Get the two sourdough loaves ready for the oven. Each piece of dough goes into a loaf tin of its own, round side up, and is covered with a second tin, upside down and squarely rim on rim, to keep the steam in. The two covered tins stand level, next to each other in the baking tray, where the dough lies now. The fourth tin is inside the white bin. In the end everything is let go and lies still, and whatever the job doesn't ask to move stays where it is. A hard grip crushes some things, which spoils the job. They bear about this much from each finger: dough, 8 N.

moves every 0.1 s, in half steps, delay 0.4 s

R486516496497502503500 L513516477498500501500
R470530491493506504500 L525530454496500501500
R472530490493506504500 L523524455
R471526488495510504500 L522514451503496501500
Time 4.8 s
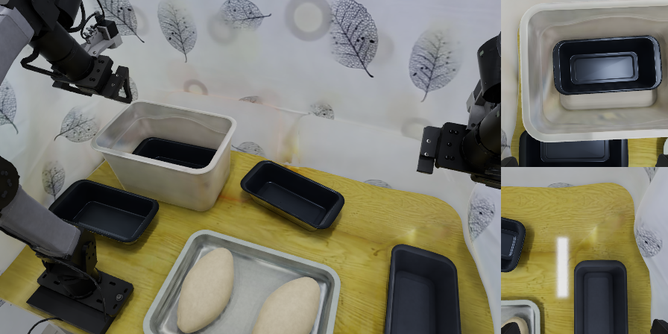C545 R582595340517588544594499465092 L427595398517589543594499467092

R477526487497514503500 L523516448505494503500
R469534483494514502500 L532532437501496502500
R479522486498514501500 L521522453501492502500
R479520486500516500500 L517520456503490501500
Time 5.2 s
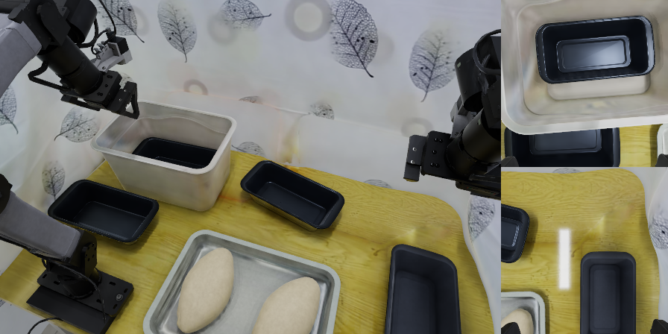C545 R577600339514591539594500465092 L431601392517591538593497464092

R477522487501518502500 L519524454503488501500
R469532483499516503500 L527536441501490502500
R479522488500516500500 L517522455503488501500
R479522488500516500500 L516522459503486501500
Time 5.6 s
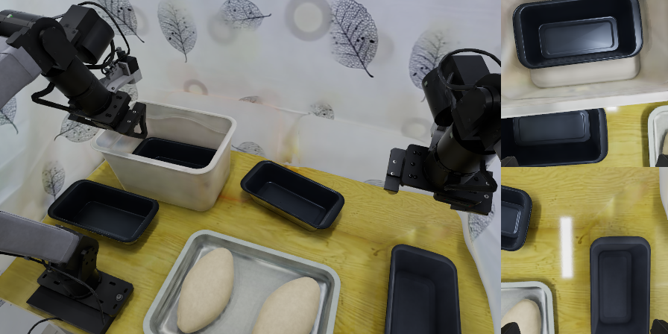C545 R571607338512594533593501463092 L437606382517592535593498462092

R475524489501518502500 L517526456503486501500
R468536485497516503500 L523536442501488502500
R477526488498516501500 L514524458503486501500
R475526489498516501500 L512524460503482501500
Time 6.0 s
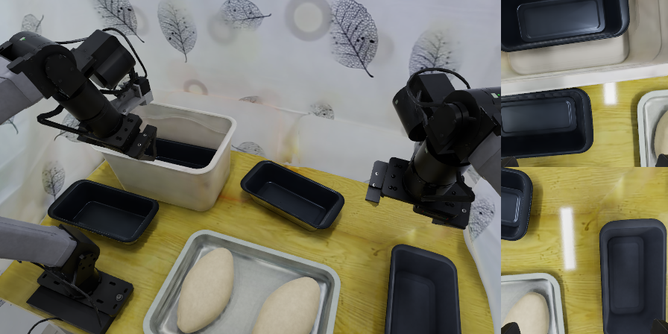C545 R565612335511595528591501459092 L442612373515593532592498461092

R472530490497516503500 L515528455503482501500
R465542488492516502500 L521538443501486502500
R474536492494514502500 L512528458501486502500
R470538491492514502500 L511526463502482499500
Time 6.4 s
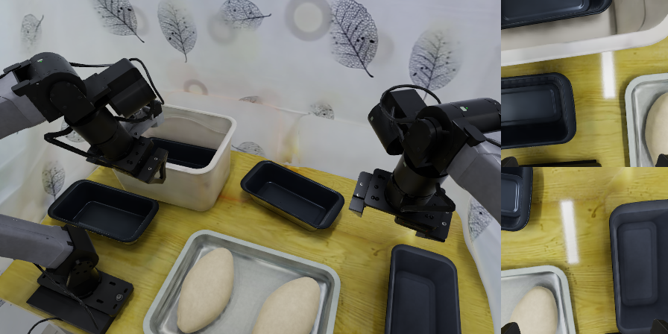C545 R560618333510596524590502456092 L447618364514594530591499459092

R465542488491514505500 L516530459501482502500
R457548485489514506500 L524540446499488504500
R465542488491514505500 L519532462501486502500
R465540488491514505500 L522534463501484502500
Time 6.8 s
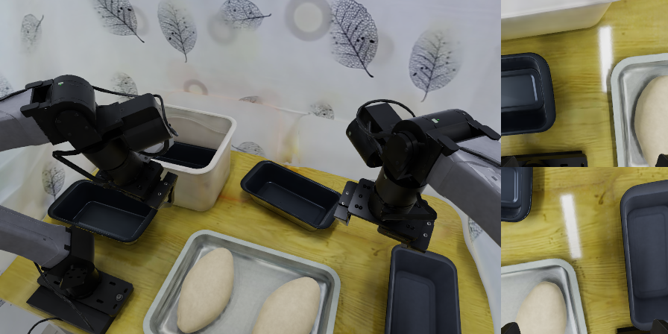C545 R554623331510597521587502451092 L452624354513595527592499460092

R460542488490514508500 L525536460503486501500
R455550483488514508500 L531540446501490502500
R463542485487512506500 L524532463503488501500
R463540485489512506500 L524532463503488501500
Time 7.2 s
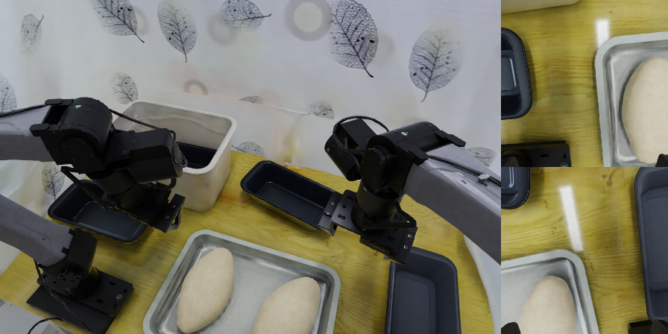C545 R549630330508598516585502448092 L456630345510596524592500461092

R462540485489514506500 L526536456500488500500
R458548480487514506500 L530544444499492503500
R467540481487512504500 L522536459499492503500
R469538483489512504500 L522534457499492503500
